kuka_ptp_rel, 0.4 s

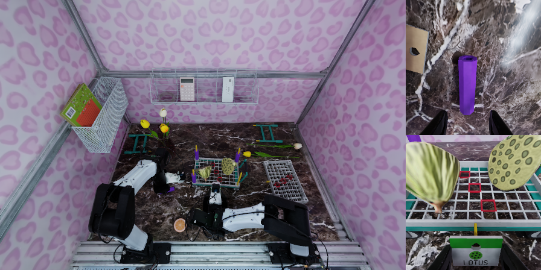R joints 76 112 58 -15 64 67, 236 9 68, 91 -8 -41, -8 -100 1, 49. L joints -9 92 58 -55 -1 66, 266 262 54, 0 0 -100, -97 -26 0, 43. Camera -81 59 886, 63 1 -77, 0 -100 -1

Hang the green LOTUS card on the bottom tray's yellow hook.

R: PTP_REL {A1 -0.88, A2 0.41, A3 0.13, A4 1.15, A5 0.06, A6 -0.73}
R: GRIP(44.4)
L: GRIP(44.0)
